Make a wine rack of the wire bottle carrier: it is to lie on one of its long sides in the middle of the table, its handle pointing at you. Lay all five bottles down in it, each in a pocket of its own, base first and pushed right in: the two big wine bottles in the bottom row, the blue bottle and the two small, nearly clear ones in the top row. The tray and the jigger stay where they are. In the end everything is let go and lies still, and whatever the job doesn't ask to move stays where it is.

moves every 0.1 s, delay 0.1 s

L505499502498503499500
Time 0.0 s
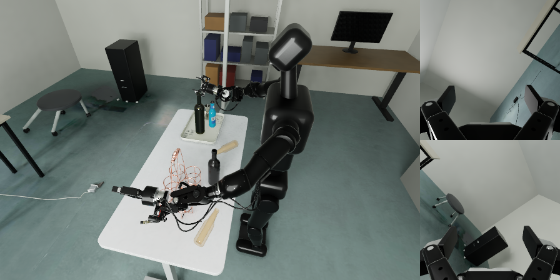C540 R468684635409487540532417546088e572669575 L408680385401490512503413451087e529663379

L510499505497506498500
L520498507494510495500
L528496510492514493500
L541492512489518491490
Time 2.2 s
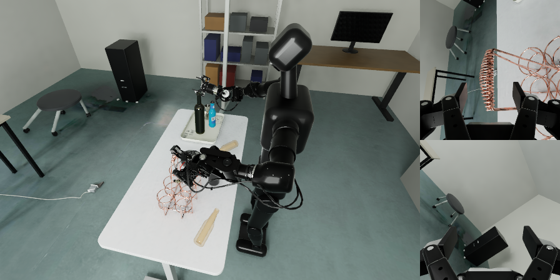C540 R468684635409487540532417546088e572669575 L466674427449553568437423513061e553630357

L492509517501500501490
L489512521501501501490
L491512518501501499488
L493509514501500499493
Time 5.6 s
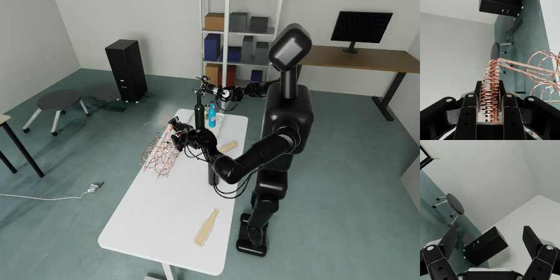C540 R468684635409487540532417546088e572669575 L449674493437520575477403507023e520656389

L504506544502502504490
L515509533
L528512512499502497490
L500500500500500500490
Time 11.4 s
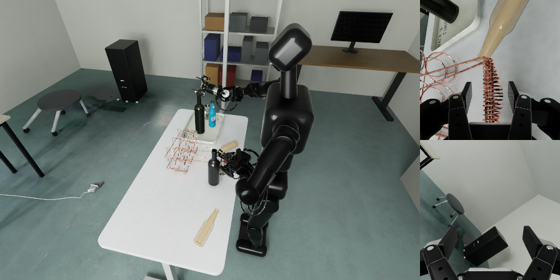C540 R468684635409487540532417546088e572669575 L518736489465563569427435521050e541681383

L512478475501503502500
L518477468507507506510
L523478465513511510510
L521483449516501500524
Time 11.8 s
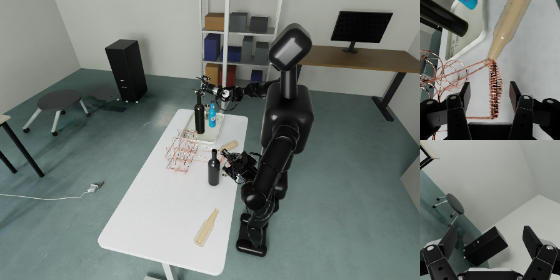C540 R468684635409487540532417546088e572669575 L524725481467552578434428521056e546673371

L516481439519491489520
L504488442514484482522
L493495450510481477512
L484495463510482477507
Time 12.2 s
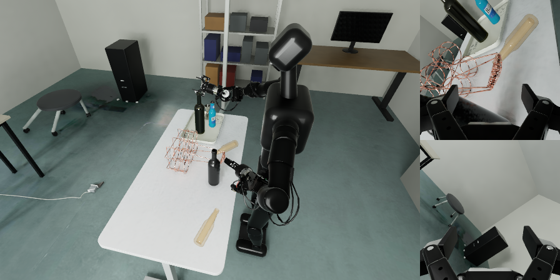C540 R468684635409487540532417546088e572669575 L529717460462536585422438492084e557656357

L479498470509482476500
L477499478509482476500
L477500483510483477500
L480500490510487481500
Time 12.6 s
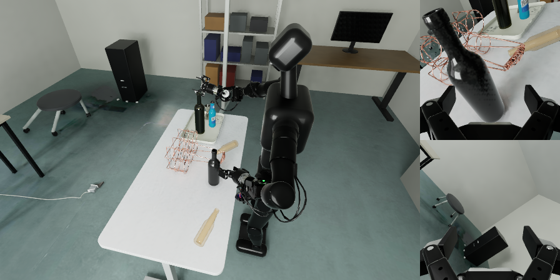C540 R468684635409487540532417546088e572669575 L521717449453539579412474461087e558648355

L484501494508489484500
L489500498506492489500
L493499500504495494500
L497499501502498497500
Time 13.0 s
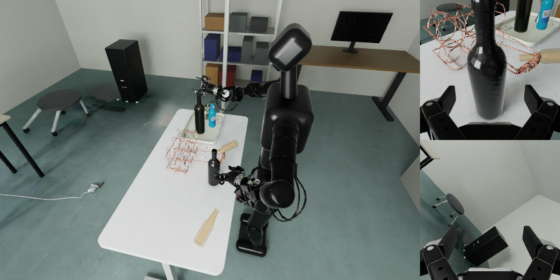C540 R468684635409487540532417546088e572669575 L515718446450540577416498446087e557647355

hold
hold
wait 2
L495503505
L492506510
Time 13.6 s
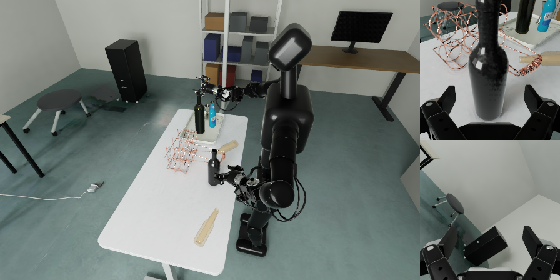C540 R468684635409487540532417546088e572669575 L515718447450540577416500445087e557648356

L488509517
L486512523
L485511526
L485511526
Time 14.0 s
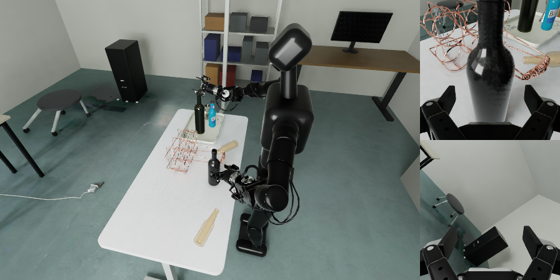C540 R468684635409487540532417546088e572669575 L510722453450541576416499446087e554656358

L487508521
L491506516
L495503509501499500460
L498501503500499500460
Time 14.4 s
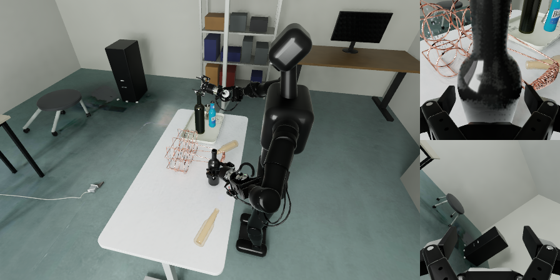C540 R468684635409487540532417546088e572669575 L505725461450540577416500445081e551663362

L500500500500500500460
L500501499500500500460
L500501499500500500460
L500501500500500500460
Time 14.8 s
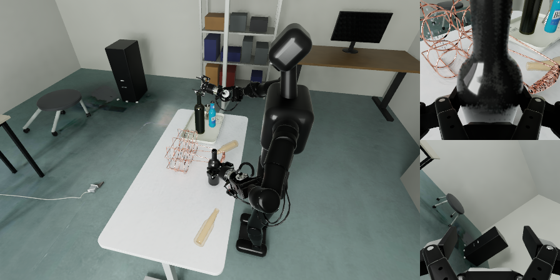C540 R468684635409487540532417546088e572669575 L505725461450540577416500445071e551664362

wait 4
L500492500
L500485499
L499475500498503505490
L498470501496506510490
